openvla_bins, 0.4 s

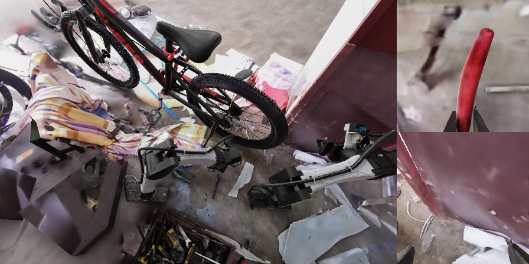R 536 42 680, 8 -43 90, 100 7 -6, 92. L 101 168 922, 7 19 98, 84 52 -16, 16. Camera 916, 0 -51 -86

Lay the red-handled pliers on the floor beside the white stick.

128 128 128 128 128 128 255 132 121 146 128 126 125 0
